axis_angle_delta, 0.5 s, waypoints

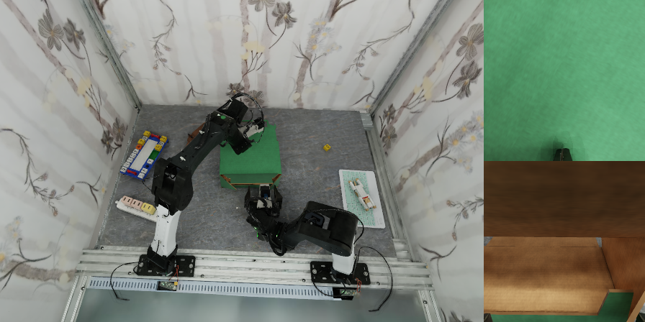R 276 -29 78, 98 6 -17, 6 -100 0, 94. L 428 43 140, 23 -35 -91, -85 -53 -1, 0. Camera -122 33 974, 50 2 -86, 4 -100 0

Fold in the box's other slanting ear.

right position: 2.0 2.0 0.3; rotation: -0.26 0.58 0.77 2.2; gripper: 9.4
left position: -1.4 0.7 -2.6; rotation: 0.53 0.84 -0.04 5.9
